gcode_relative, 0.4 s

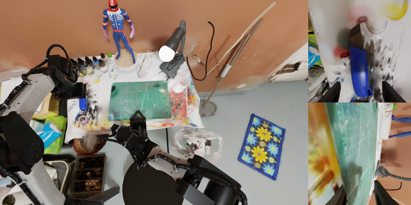R 388 98 27, 89 12 -43, 44 0 90, 40. L 471 388 48, 19 2 -98, 13 -99 0, 63. Camera 156 14 712, 41 2 -91, 5 -100 0

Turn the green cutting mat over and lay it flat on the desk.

T1 G91 G1 X-28.7 Y-6.8 Z19.1 A0.6 B-0.7 C-0.6 S39.8
T2 G91 G1 X0.0 Y0.0 Z0.0 A0.0 B0.0 C0.0 S62.6
